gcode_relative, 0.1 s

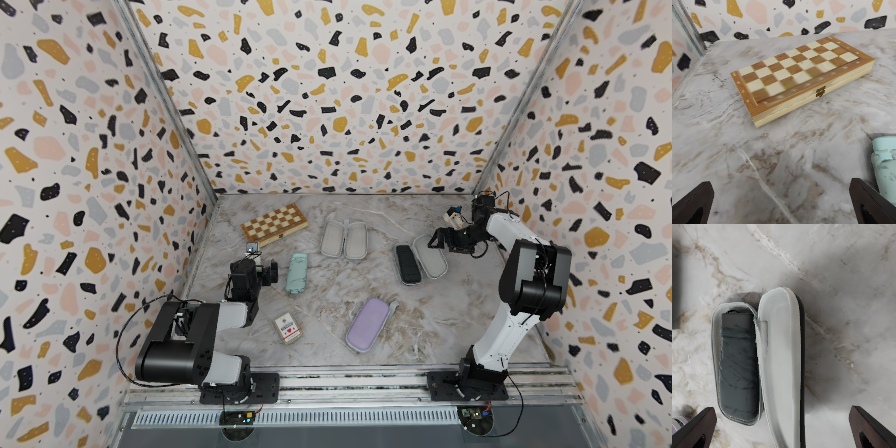R 400 -314 101, 27 39 -88, 9 -92 -38, 91. L 351 304 82, 89 9 -44, 6 -100 -7, 94. Camera -145 62 870, 64 -2 -77, -1 -100 1

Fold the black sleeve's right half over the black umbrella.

T1 G91 G1 X-1.7 Y6.8 Z-6.2 A0.5 B0.2 C-0.2 S91.6
